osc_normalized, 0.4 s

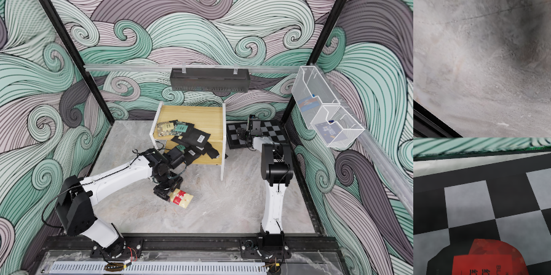R 594 -310 59, 78 -4 -63, -8 -100 -4, 89. L 186 83 121, -9 -14 -99, 84 -54 0, 59. Camera -133 -61 873, 65 0 -76, 0 -100 0

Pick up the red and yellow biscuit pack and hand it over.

[-0.039, 0.013, 0.152, -0.047, -0.045, 0.027, -1.00, 0.000, 0.000, 0.000, 0.000, 0.000, 0.000, -0.23]
